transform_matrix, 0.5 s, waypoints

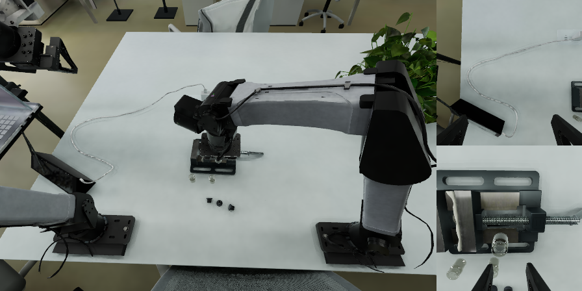R 204 11 81, 19 -2 -98, -2 -100 2, 37. L 280 395 318, 48 1 -87, 0 -100 -1, 95. Camera -83 5 563, 56 3 -83, 3 -100 -1
right matrix: 0.981 -0.021 0.194 0.204 -0.017 -1.000 -0.022 0.011 0.194 0.019 -0.981 0.081; gripper: 0.037
left matrix: 0.875 -0.005 0.485 0.280 -0.011 -1.000 0.010 0.395 0.485 -0.014 -0.875 0.318; gripper: 0.095

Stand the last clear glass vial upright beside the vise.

right matrix: 0.982 -0.019 0.189 0.211 -0.014 -0.999 -0.029 0.016 0.190 0.026 -0.981 0.073; gripper: 0.038
